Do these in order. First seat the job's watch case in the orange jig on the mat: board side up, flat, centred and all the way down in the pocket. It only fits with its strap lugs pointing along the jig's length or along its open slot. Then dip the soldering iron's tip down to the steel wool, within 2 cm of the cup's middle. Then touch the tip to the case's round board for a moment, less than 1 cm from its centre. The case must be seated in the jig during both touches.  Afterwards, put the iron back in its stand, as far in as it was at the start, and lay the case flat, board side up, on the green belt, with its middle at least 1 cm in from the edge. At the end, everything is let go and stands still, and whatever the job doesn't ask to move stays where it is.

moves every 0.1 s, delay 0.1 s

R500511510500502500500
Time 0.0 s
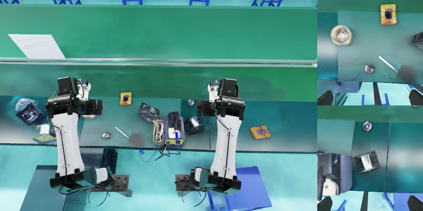C558 R558670351500588547600500500094 L421669353497587549600502502094

R499523519499504500500
R499531527499505500500
R499531534501507500492
R501530537502508500492
R501528538503508500500
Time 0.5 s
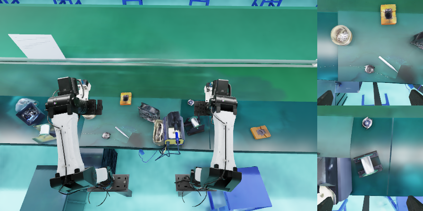C558 R557682358501590543600500497087 L421669353497587549600502502094

R501528538503508500492
R501528538503508500492
R501528537503508500495
R501529537503509500491
R500530537503509500491
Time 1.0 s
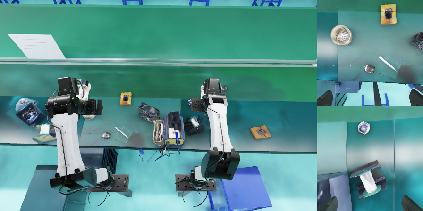C558 R557696370505591541599500489076 L421669353497587549600502502094

R499530536503508500495
R500530536503508500491
R500531536503508499492
R500531536502508499500
R499532536502508500492
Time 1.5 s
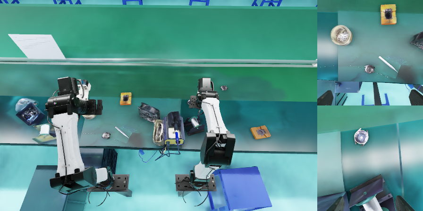C558 R556711383508592539598499480062 L421669353497587549600502502094

R500531536502508500492
R500528536503508500495
R499525539504508499500
R499522541505508499500
R499520539504508499500
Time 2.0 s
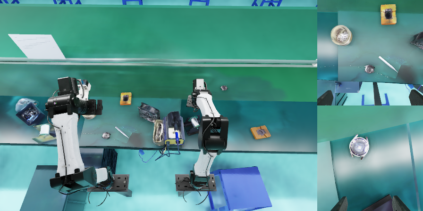C558 R556725392511593536596499473056 L421669353497587549600502502094

R500513530504507499500
R500510525504506499500
R500509522503505499500
R499509522503505500500
R499510520502504500500
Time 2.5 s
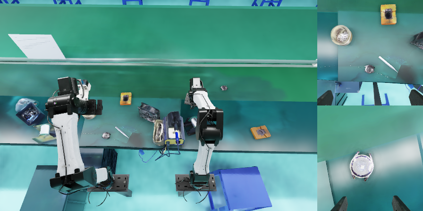C558 R556732400513592536595499468056 L421669353497587549600502502094

R499508516502504500500
R499505515502503499500
R498504514502503499500
R498504514502502499500
R498505513502502499500
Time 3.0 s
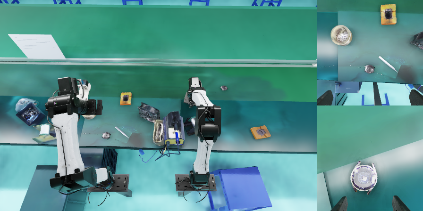C558 R556735404514592536594499465056 L421669353497587549600502502094

R499505512
R499503511
R499500509
R499498508
R499498508
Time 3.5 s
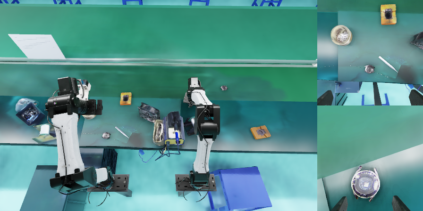C558 R556737405515592536593499465056 L421669353497587549600502502094

R499498507
R499498507
R499500505
R499501503
hold
hold
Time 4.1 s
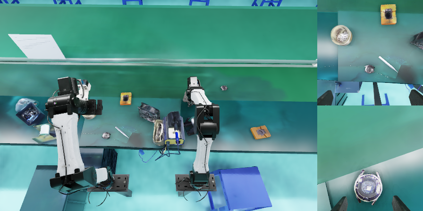C558 R555737406515592537593499464056 L421669353497587549600502502094

hold
hold
R500505502500502500500
R500509504500503500500
R500512505500504500500
R500512504500504500500
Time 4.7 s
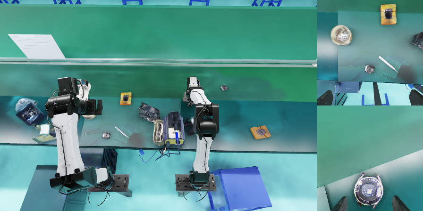C558 R555739408516592536592499462056 L421669353497587549600502502094

R500509503500504500500
R500506503
R501506502
R501508501
R501507500
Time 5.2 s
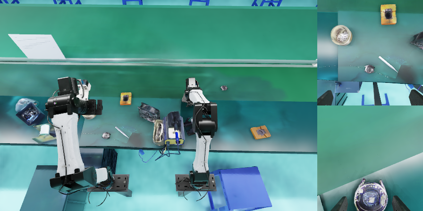C558 R555742409518591536591499459056 L421669353497587549600502502094

R501506499
R500505498
R500504497
R501504497
R501504497
R500504497
R500504497
R500503497
R500503497
R500503497
R500503497
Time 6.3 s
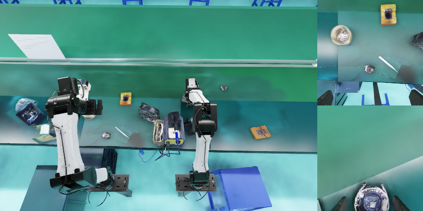C558 R555743409518591536591499458056 L421669353497587549600502502094

R500501498
hold
hold
hold
R500500500500500500486
R500500500500500500486
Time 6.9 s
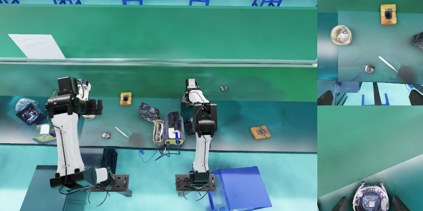C558 R555743409518592536591499458046 L421669353497587549600502502094

R500500500500500500492
hold
hold
hold
R500500500500500500486
R500500500500500500486
